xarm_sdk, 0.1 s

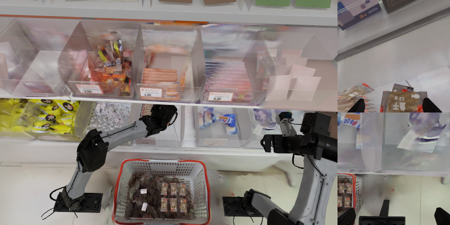R 200 -445 183, 45 0 -89, 2 -100 1, 95. L 459 11 60, 91 -4 -42, -19 -93 -33, 70. Camera -104 -8 838, 55 -1 -83, 2 -100 2
right.set_servo_cartesian([200.5, -444.8, 183.4, 179.5, -26.8, 1.3])
right.set_gripper_position(850)
left.set_servo_cartesian([458.5, 10.6, 60.1, -142.4, -57.8, -44.7])
left.set_gripper_position(626)

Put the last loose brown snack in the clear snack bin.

right.set_servo_cartesian([200.5, -444.7, 183.4, 179.5, -26.8, 1.3])
left.set_servo_cartesian([420.1, 15.1, 113.0, -126.8, -59.4, -61.1])
left.set_gripper_position(551)
